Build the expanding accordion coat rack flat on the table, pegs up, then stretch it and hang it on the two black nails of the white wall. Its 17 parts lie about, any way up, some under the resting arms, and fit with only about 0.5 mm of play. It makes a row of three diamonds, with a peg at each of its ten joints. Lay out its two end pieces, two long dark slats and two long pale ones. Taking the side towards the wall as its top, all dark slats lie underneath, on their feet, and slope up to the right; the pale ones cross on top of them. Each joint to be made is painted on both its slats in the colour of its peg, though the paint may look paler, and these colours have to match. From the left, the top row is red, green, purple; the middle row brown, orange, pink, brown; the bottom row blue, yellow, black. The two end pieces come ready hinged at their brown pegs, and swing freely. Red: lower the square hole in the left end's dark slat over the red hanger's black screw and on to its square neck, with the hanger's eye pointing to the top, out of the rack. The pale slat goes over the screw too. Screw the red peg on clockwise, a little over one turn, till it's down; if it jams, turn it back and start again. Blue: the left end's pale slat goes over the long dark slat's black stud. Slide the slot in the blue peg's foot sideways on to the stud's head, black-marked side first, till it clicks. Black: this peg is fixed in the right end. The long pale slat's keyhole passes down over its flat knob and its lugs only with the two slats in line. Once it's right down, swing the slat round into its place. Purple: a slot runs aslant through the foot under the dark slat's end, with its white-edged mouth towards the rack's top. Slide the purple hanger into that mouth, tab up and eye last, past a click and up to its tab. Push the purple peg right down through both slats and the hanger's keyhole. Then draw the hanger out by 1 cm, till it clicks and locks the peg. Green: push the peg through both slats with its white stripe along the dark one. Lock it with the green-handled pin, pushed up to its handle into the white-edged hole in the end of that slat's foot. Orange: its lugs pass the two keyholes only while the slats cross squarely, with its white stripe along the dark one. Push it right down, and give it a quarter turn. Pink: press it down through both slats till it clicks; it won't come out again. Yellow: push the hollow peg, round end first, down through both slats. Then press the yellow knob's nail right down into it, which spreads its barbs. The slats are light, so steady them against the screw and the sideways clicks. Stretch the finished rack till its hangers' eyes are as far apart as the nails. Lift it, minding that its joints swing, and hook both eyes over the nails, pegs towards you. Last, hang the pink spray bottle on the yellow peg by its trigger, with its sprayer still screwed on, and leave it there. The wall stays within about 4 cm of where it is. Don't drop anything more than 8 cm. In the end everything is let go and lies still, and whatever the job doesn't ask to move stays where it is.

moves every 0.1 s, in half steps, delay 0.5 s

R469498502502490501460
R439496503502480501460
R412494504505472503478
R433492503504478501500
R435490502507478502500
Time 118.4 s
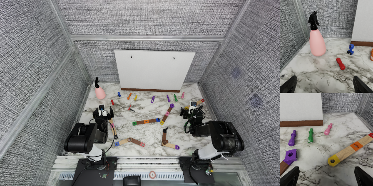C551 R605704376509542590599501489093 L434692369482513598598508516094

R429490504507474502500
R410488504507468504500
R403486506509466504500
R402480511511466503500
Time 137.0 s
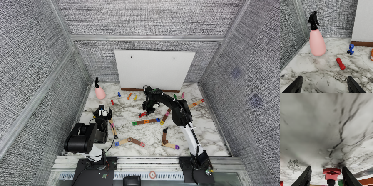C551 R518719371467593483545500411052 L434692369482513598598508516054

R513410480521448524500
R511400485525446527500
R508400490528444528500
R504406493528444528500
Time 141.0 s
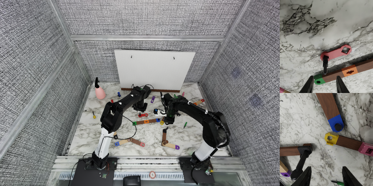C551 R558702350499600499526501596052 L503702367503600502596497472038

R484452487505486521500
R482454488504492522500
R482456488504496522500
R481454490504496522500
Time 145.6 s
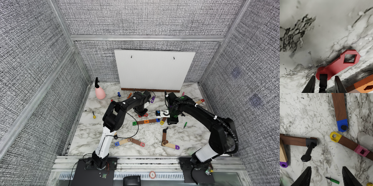C551 R557695347491600503509498600052 L504716367502600499580498439032

hold
L500498500500500498468
L500498500500500498468
L500498500500500500489
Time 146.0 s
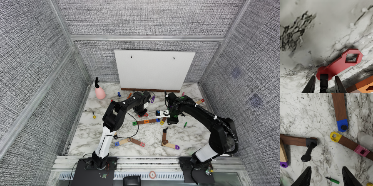C551 R557695347491600503509498600052 L503717367502600499580498440032

L500498500502500500489
L500498500502500500489
hold
hold
hold
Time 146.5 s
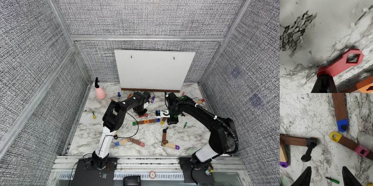C551 R557695347491600503509498600052 L503717367502600499580498440012

hold
L500472500
L500444500
L498430500500490500490
L497418503501480498490
L487434505501466498490
L477448506501456498490
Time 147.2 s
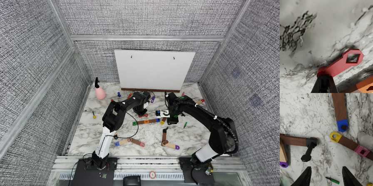C551 R557695347491600503509498600052 L503717367502600499580498439012

L474458511501448498490
L475464515503444497490
L477466514503444497490
L479468514505442497490
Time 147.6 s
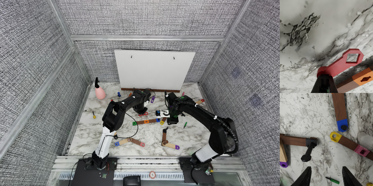C551 R557695347491600503509498600052 L503711367502600499583498444012

L479470514505442497490
L478472512505442497490
L476476512503442497490
L477478514505442497490
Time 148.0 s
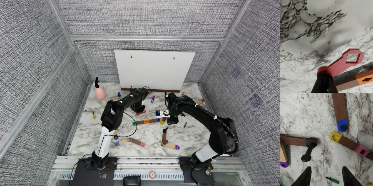C551 R557695347491600503509498600052 L498710369501600498594498466012

L479478516505442497490
L479480516505442497490
L479480516505442497490
L479482516505442497490
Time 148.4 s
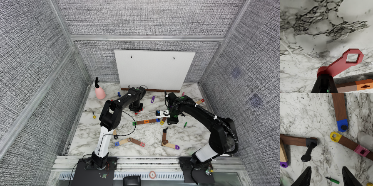C551 R557695347491600503509498600052 L495710370501600499600499492012

L479484516505442497490
L481486515505444497490
L488484511505458497490
L496488507505470497490
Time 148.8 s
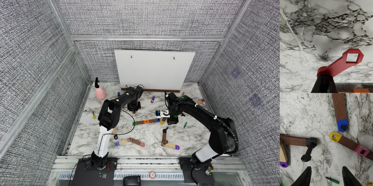C551 R557695347491600503509498600052 L491711372501600500598499519012

L500490506506478499490
L501494506506482499490
L500494508506484499490
L500496508506484499490
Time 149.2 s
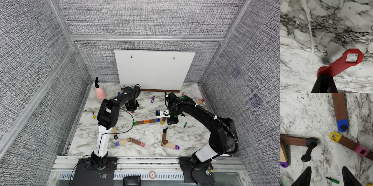C551 R557695347491600503509498600052 L487712373501600500590499543012

L500494508504486499490
L500490506504490499490
L500488506504494499490
L497488505
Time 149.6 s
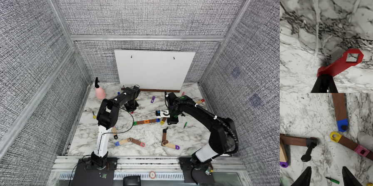C551 R557695347491600503509498600052 L487714373501600501586499551012

L497486505
L497486505
L499486504
L500486502
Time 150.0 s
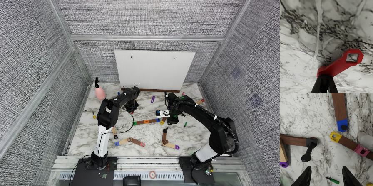C551 R557695347491600503509498600052 L488715374501600502584498554012

L500486502
L500486502
L500488502
L500490502
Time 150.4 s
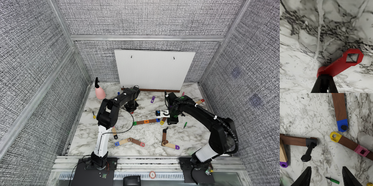C551 R557695347491600503509498600052 L487715374501600502583498555012

L500494502
hold
hold
hold
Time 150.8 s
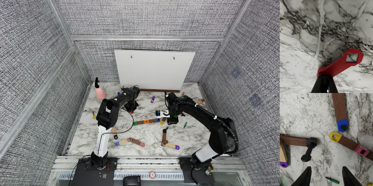C551 R557695347491600503509498600052 L487714374502600503583497556012

hold
L502506500
L504512499
L508518498500502500490
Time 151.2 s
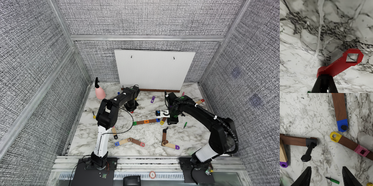C551 R557695347491600503509498600052 L487714374502600503583497556012

L508518498
L506522499
L503526497
L501526498
L501526496
L500524494
L502524493
L502524491
L500520494
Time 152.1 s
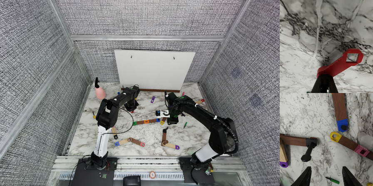C551 R557695347491600503509498600052 L488714375502600504583496555012

L501516496
L501512498
L501512498
L501512496
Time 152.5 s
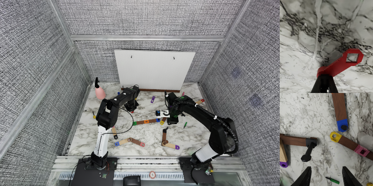C551 R557695347491600503509498600052 L488715375502600504583496555012

L501510496
L499508496
L500506498
hold
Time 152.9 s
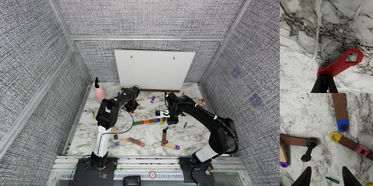C551 R557695347491600503509498600052 L488715375503600504583495555012

hold
hold
L500500498500500500526
L500500500500500500526
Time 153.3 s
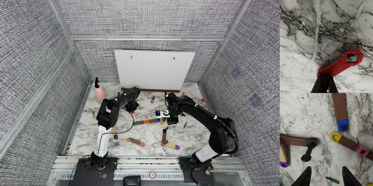C551 R557695347491600503509498600052 L488717374502600503583496555012

L500500500500500500520
hold
hold
hold
hold
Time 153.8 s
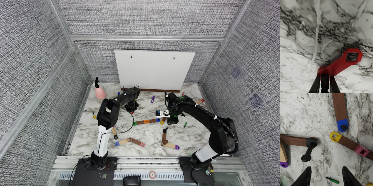C551 R557695347491600503509498600052 L488717374502600503583496555027

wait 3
L500472498500500500507
L500444498500500500507
L499416494500502500500
L499394490502504500500
L498404484
L496416476504520501500
L496426476506536500500
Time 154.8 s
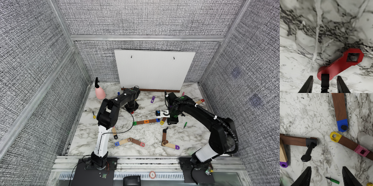C551 R557695347491600503509498600052 L488716374502600503583497555041

L495434474509548502500
L494442470509554502500
L493450467507556504500
L493454467507558504500
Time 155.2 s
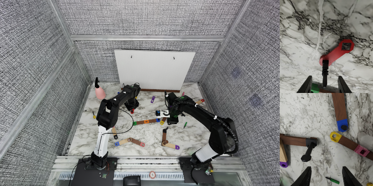C551 R557695347491600503509498600052 L488707373501600501584499554043

L496458468509558504500
L496460468509558504500
L497460472511560503500
L500462475513560501500
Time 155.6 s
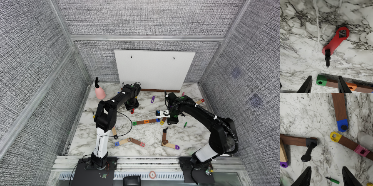C551 R557695347491600503509498600052 L488701369500600503594499533043

L500466477515560500500
L500468477515558500500
L503468479515558500500
L503468481515558500500
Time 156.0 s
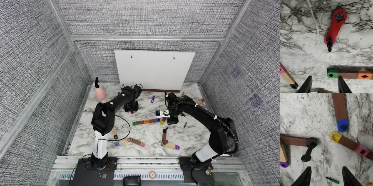C551 R557695347491600503509498600052 L487699363497600503600503507043

L503470481515558500500
L503470481513558501500
L503472481513558501500
L505472480513558501500
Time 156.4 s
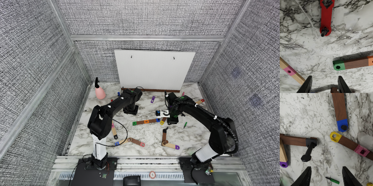C551 R557695347491600503509498600052 L486698357496600505598505479043

L505472478513558501500
L505472478513560501500
L505472478513558501500
L505474478513558501500
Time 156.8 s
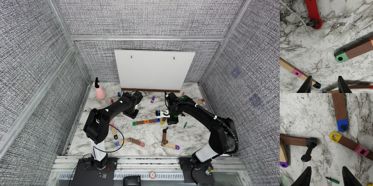C551 R557695347491600503509498600052 L485698353495600507588508454043

L505474478513558501500
L505476478513558501500
L505476478513558501500
L507476478513558503500
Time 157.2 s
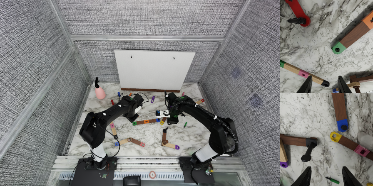C551 R557695347491600503509498600052 L485697348494599510574511434043

L507476478513558503500
L507478478511558503500
L507478478511556503500
L507478478511556503500
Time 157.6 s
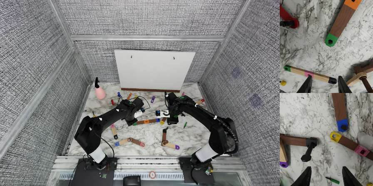C551 R557695347491600503509498600052 L485696343493599513553515416043

R470506504500494498500 L507478478511552501500
R442512507501490496500 L505480480511548501500
R424514511501490496500 L507480486510542499500
R416510517505490495500 L507482486508540500500
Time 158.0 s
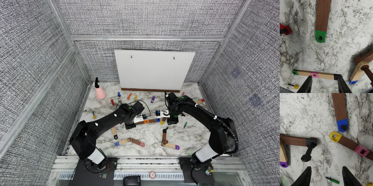C551 R557695347491600503509498600052 L485696337493598517524518405043

R416508526507492496500 L506482484509540502500
R424506526507494496500 L506482484508538500500
R423510524507494494500 L508482482508540500500
R422510524507494494500 L506482482508540500500
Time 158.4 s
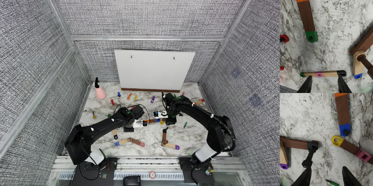C551 R550698347493600500504501600052 L484695333493598520500521402043

R425508521505494495500 L506484484508538500500
R426510517504492493500 L506484482508538500500
R426512517502492491500 L508484482509538502500
R431512514502492491500 L508484482508536500500
